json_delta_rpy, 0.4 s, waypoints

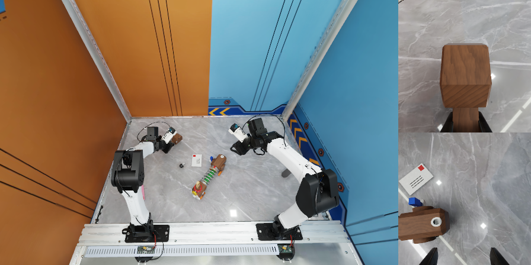R 378 -136 160, 40 45 -80, 70 -72 -6, 55. L 482 233 45, 54 -44 -72, -68 -73 -7, 22. Camera -113 53 892, 63 0 -78, -1 -100 -2

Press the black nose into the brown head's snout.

{"right": {"position": {"x": 67.3, "y": 121.4, "z": 1.9}, "rotation": {"roll": 5.7, "pitch": -18.1, "yaw": 26.8}, "grip": 0.60}, "left": {"position": {"x": -8.2, "y": -4.2, "z": 8.8}, "rotation": {"roll": 2.2, "pitch": -4.4, "yaw": -19.6}, "grip": 0.00}}
